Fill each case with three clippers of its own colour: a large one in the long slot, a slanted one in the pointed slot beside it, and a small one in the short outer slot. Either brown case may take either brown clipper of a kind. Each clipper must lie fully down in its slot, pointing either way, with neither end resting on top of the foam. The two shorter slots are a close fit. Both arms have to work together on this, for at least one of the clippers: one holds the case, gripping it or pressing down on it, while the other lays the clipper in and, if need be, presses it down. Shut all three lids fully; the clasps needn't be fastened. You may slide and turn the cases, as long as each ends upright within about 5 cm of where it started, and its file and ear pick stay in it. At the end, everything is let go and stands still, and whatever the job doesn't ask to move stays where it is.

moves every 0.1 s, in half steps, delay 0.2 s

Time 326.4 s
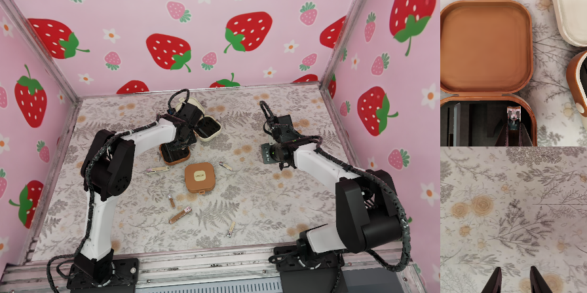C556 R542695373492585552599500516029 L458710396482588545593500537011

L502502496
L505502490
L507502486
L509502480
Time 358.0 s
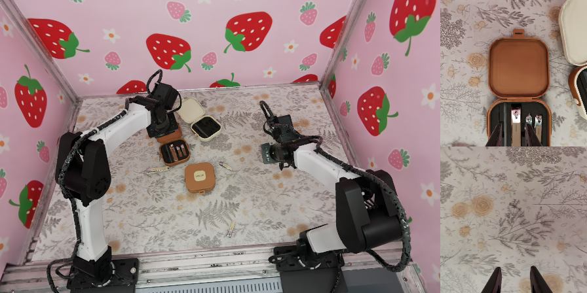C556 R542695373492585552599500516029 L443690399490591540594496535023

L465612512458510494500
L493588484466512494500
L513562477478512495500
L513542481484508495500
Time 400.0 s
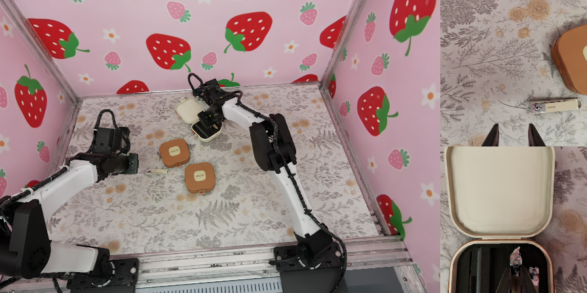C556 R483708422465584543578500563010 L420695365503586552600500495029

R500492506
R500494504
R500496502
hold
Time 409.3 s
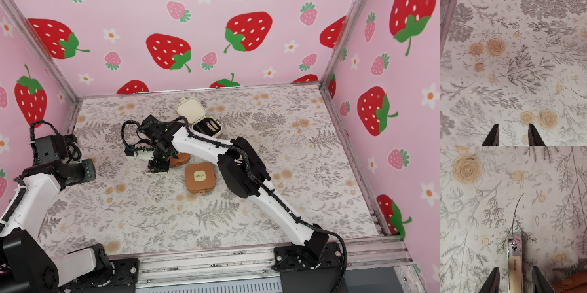C556 R436708366451587500499500600033 L388688353488586550597500525029

R504532498
R504534498
R506534498
R504530498
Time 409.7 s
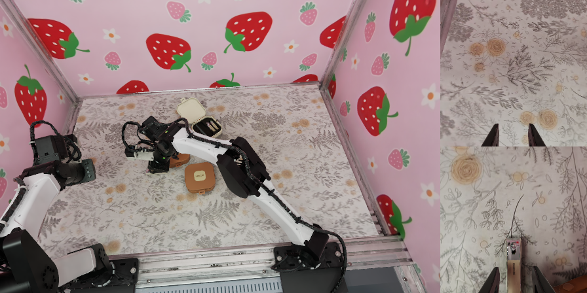C556 R435709366450587500498499600033 L388688353488586550597500525029

R506532498
R506530496
R506530496
R506530496
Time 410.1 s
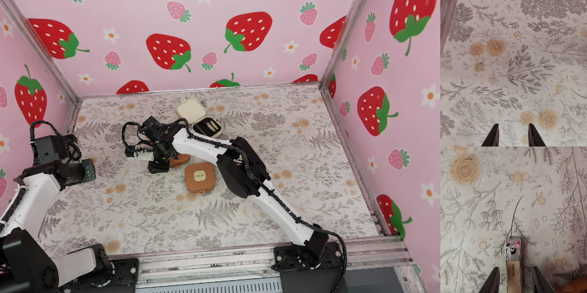C556 R435709366450587500498498600033 L388688353488586550597500525029

R506526498
R504520500
R502514500
R502504500
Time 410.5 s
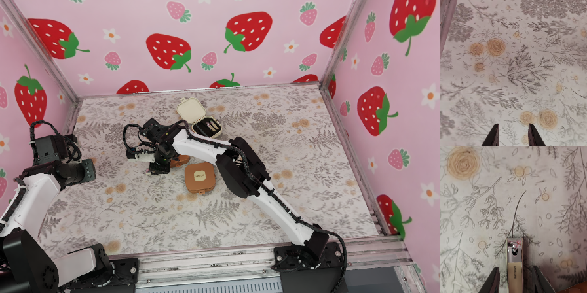C556 R435712366451587500498499600033 L388688353488586550597500525029

hold
hold
R500496500
R500496500
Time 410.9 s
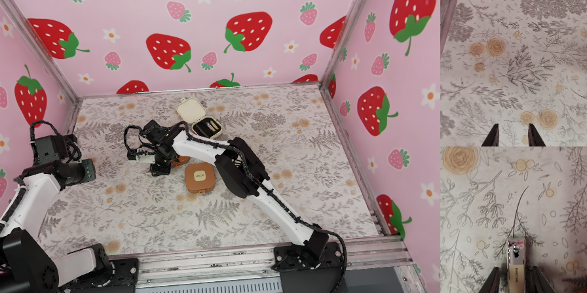C556 R436713366452587499498500600033 L388688353488586550597500525029

R500496500
R500496500
R500496500
R500496500
R498494502
R500496500500500500495
R500498500500500500495
R500498500500500500492
R500498500500500500492
R500498500500500500492
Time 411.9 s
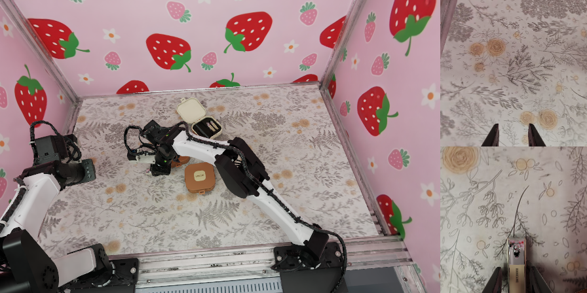C556 R436713365452588499498500600029 L388688353488586550597500525029

R500498500500500500492
R502494498500500500492
R504492498498500498493
R500472502500500500495
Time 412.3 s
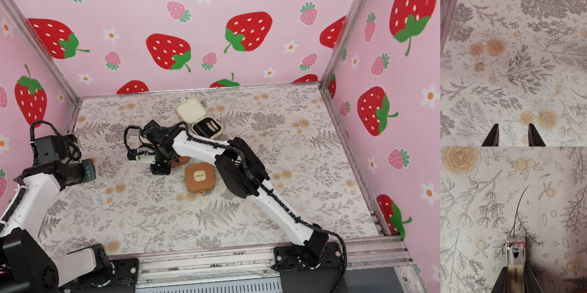C556 R436713365452588499498500600017 L388688353488586550597500525029

R496452504504500504495
R506420506506502508506
R520392509509506515500
R561376517509518519500
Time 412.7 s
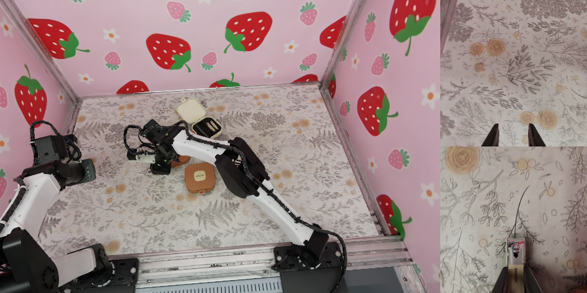C556 R436713365452588498498501600016 L388688353488586550597500525029

R595366529511530523500
R617384563511548525500
R623410591511562525500
R618442617511572523500
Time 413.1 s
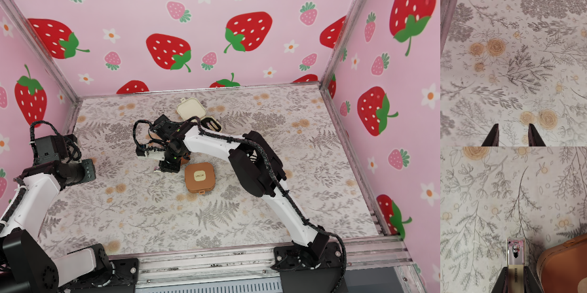C556 R446705363452588500502501600016 L388688353488586550597500525029

R613464631511580521500
R596470648513582519500
R585466657517582519500
R557468667519574519500
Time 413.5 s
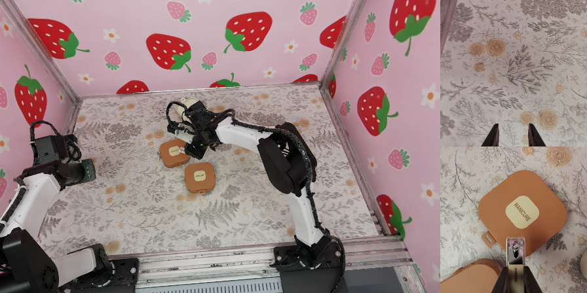C556 R468698377449584517535502594016 L388688353488586550597500525029

R537482670519566515500
R501508664515552513500
R479530653514538509500
R476536613510526507500
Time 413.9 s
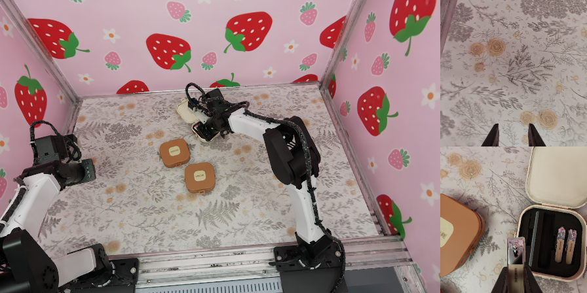C556 R480697403455579541568501573016 L388688353488586550597500525029

R479532583508520504500
R491514548508514502500
R494500536508512502500
R499490526508510502500
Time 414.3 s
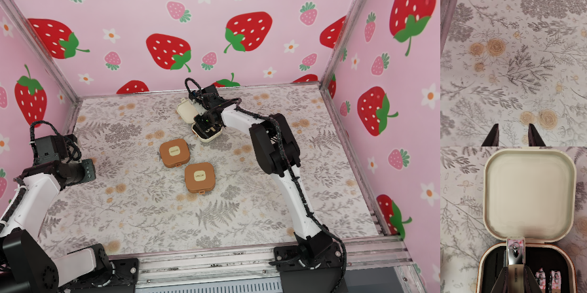C556 R477706419458578547576501565016 L388688353488586550597500525029

R499488524510508503500
R499490522508508502500
R499490522508508502500
R499490522508508502500
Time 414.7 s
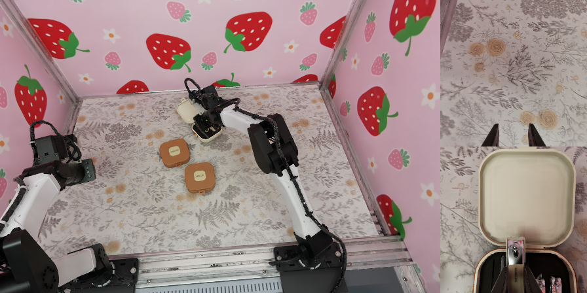C556 R477707420459577548577501564016 L388688353488586550597500525029

R499490522508508502500
R499490520508506502500
R499492514506504502500
R500494508
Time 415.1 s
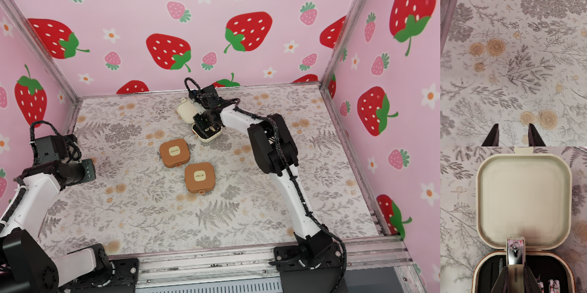C556 R477706421459576550578501563016 L388688353487586550597500525029

R498496504
hold
hold
hold
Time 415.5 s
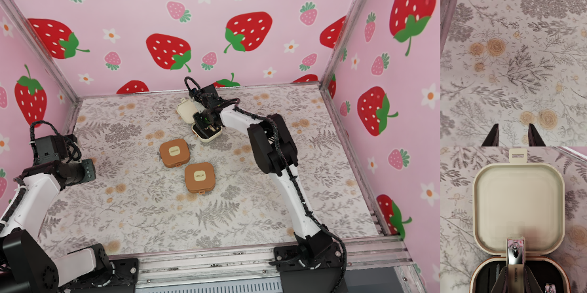C556 R477705422459575552579500562016 L388688353487586550597500525029

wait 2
R500508502
R498514504
R500518502
R502518498
R502512496
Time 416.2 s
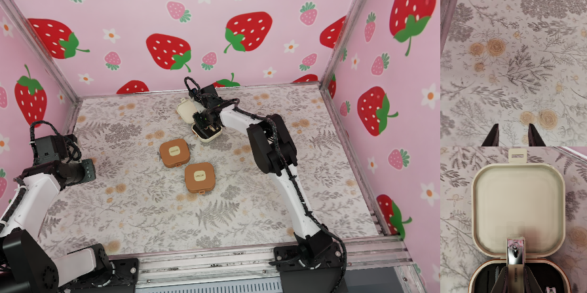C556 R476707423459575552579500562016 L388688353487586550597500525029

R504510496
R505514490
R503516486
R503516486
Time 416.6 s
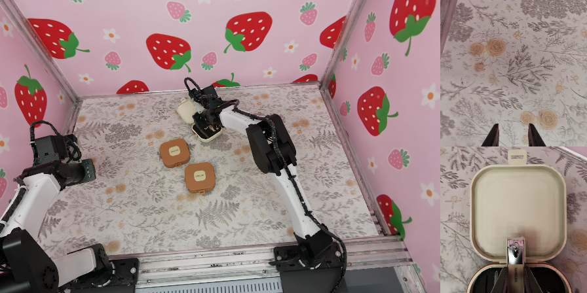C556 R476707424458574553579500562016 L388688353487586550597500525029

R505512488
R505508490
R507508490
R507508490
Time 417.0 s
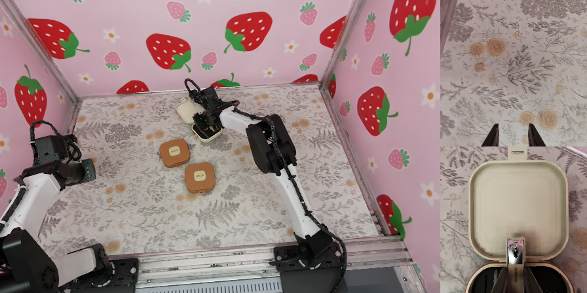C556 R476708423459574553579500562016 L388688353487586550597500525029

R505508490
R505506490
R507506490
R507506490
